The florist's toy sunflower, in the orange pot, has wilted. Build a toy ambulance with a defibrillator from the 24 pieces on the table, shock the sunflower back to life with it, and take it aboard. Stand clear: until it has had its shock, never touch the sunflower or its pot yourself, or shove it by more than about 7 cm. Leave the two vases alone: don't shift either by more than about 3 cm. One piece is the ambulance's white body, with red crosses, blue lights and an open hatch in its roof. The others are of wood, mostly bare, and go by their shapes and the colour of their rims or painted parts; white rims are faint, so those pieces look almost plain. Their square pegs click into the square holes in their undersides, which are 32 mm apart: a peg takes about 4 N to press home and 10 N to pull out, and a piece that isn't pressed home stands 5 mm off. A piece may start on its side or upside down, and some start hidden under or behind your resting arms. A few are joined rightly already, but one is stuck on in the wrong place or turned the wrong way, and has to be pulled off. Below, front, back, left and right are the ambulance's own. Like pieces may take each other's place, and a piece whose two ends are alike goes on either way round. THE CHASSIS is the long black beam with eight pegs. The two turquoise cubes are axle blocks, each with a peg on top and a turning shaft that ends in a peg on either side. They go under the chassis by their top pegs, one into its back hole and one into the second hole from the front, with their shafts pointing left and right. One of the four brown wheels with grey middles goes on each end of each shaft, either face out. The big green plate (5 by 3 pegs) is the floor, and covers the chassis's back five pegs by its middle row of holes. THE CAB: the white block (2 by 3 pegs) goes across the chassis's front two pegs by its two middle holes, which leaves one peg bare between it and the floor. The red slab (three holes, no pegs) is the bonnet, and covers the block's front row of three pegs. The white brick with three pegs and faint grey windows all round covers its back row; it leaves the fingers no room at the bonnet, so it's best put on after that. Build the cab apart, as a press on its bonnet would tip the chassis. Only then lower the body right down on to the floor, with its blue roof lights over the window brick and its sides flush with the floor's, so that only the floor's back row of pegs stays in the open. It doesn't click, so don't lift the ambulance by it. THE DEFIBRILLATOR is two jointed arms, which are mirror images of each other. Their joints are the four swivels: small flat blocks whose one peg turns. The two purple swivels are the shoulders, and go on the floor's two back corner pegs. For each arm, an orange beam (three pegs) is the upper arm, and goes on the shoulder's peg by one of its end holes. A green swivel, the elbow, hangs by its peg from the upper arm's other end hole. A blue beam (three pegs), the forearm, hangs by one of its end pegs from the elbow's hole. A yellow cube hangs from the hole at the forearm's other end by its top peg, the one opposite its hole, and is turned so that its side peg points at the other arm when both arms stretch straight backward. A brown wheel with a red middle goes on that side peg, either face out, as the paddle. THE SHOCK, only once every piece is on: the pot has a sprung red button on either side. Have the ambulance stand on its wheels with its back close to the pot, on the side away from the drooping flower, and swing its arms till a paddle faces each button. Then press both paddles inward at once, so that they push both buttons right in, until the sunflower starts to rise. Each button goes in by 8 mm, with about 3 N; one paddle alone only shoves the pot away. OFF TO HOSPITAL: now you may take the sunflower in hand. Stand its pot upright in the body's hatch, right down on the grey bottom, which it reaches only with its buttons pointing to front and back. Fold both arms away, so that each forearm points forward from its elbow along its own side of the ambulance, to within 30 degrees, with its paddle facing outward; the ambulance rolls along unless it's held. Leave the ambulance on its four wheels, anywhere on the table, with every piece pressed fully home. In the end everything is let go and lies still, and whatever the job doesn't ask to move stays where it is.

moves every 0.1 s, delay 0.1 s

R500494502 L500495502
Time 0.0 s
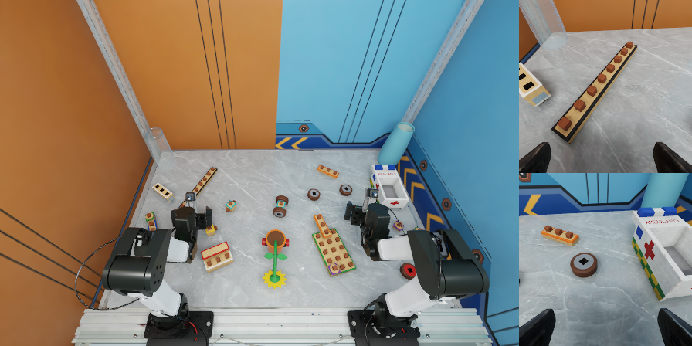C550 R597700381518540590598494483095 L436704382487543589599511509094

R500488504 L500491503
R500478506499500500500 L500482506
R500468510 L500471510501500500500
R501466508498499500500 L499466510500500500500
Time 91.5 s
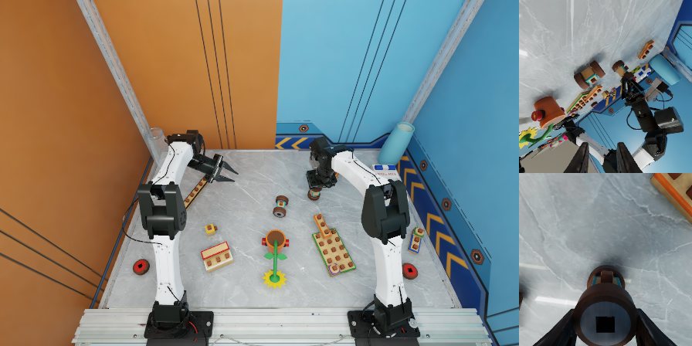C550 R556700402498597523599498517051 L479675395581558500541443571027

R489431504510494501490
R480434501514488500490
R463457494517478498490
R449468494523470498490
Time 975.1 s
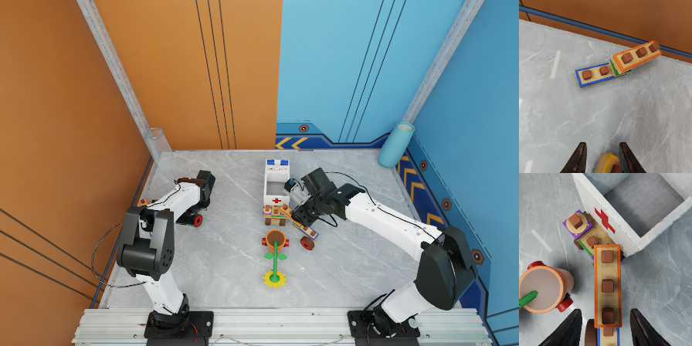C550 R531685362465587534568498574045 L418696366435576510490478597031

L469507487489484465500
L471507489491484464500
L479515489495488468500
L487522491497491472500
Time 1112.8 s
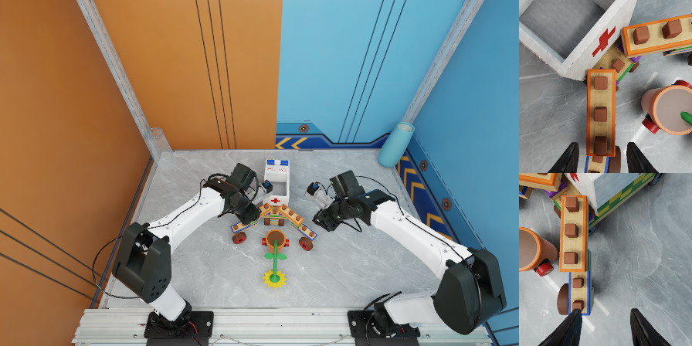C550 R549685358465587534568499574046 L494687364532591528556505417045

L502493502
L502493502
L503493502
L503493502
L503494502
L502496501
L502496501
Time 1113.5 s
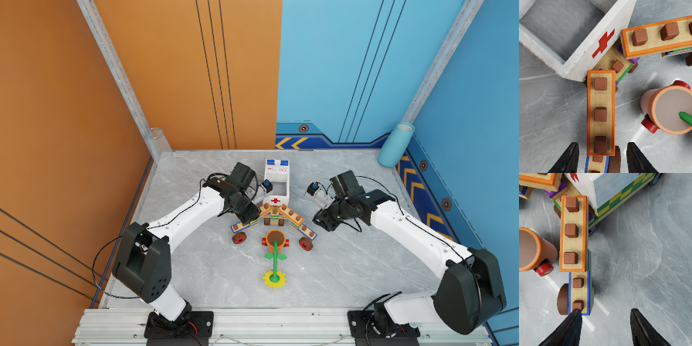C550 R549685358465587534568499574046 L495687364533590527556505417045

L501496502
L501496502
L501497502
L501497501
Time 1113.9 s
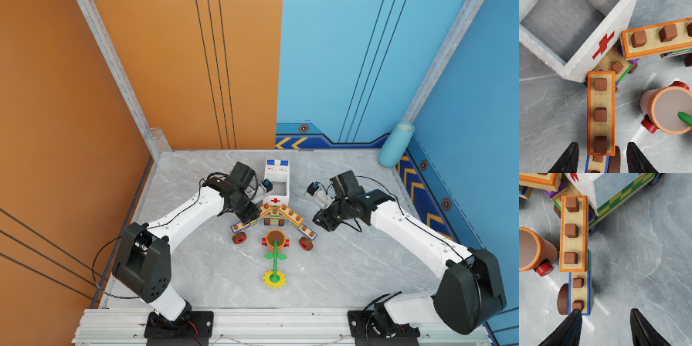C550 R549685358465587534568499574046 L495686364534590528556504417045

L501498501
L501498501
L494498497498502502511
L487498494496504504511
L477499490493507507506
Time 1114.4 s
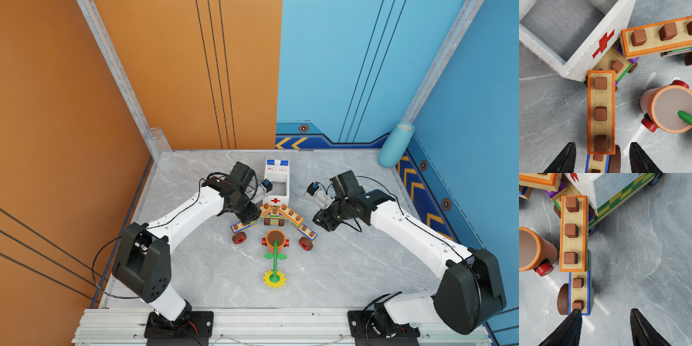C550 R549685358465587534568499574046 L494686363533591526555504417055

L474500487491509509500
L475502485490509509500
L482509485490509508500
L486516486491507507500
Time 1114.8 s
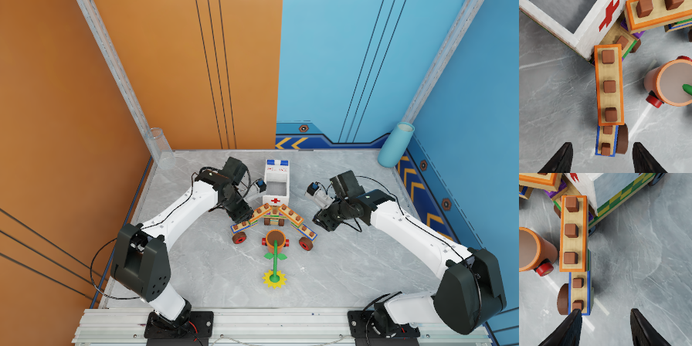C550 R549685358465587534568499574046 L486684362527594520549504413056

L490520488491506507500
L491520491492505506500
L492520492492504505500
L494519495494502504500
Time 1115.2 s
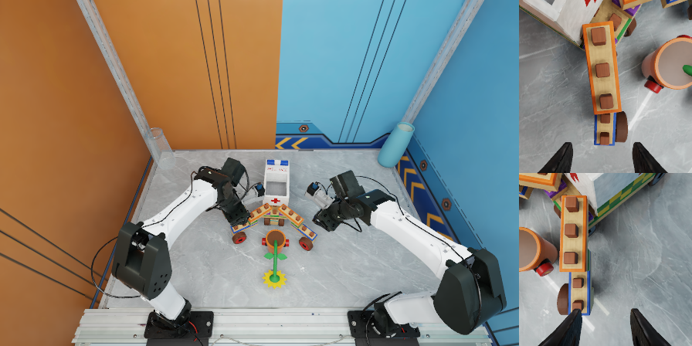C550 R549685358465587534568499574046 L484686360524596514544502410056

L497520495495501503500
L498522495495501503500
L499523496495500503500
L499521496495500503500
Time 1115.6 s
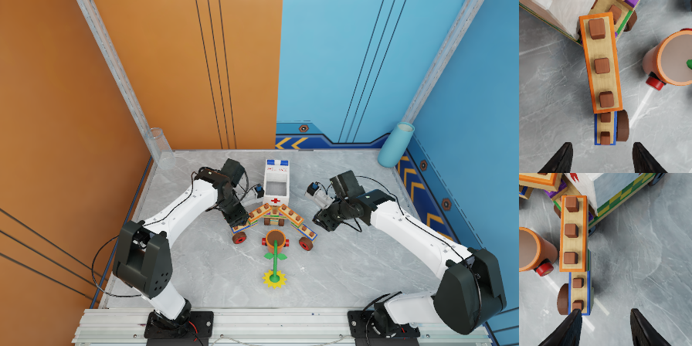C550 R549685358465587534568499574046 L484688359524596513544502410056

L499518497496500502500
L499516496496500502500
L499516496496500502500
L499515495496500502500
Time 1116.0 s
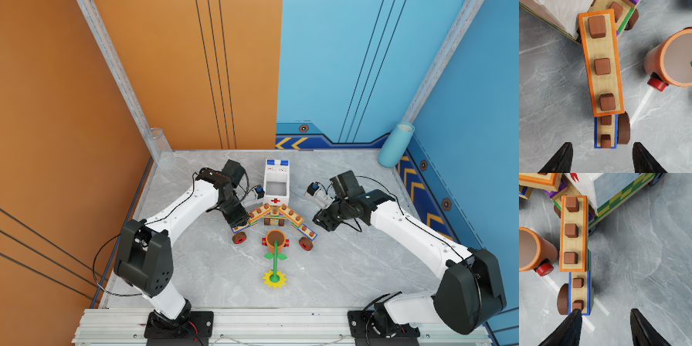C550 R549685358465587534568499574046 L484689360524596514544502410056

L498515495496500502500
L498515495495500503500
L498514495495500502500
L498514495496500502500
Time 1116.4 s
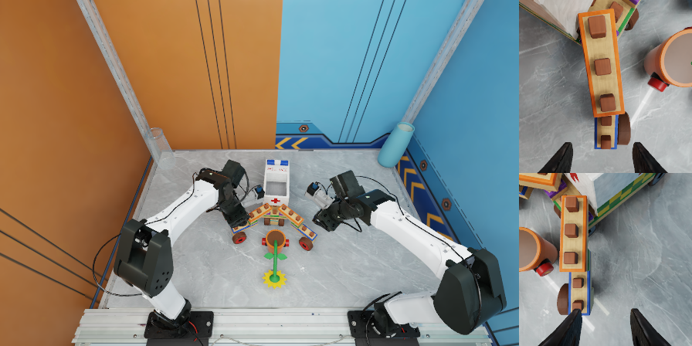C550 R549685358465587534568499574046 L484689360524596514544502410056

L498514495496500502500
L499514495496500502500
L498514495496500502500
L498514495496500502500
L498514495495500502500
L498514495495500502500
L498514495496500502500
L498514495496500502500
L498514495496500502500
L498514495495500502500
L498514495495500502500
L499512496496500502500
L499511496496500502500
L499510496497500502500
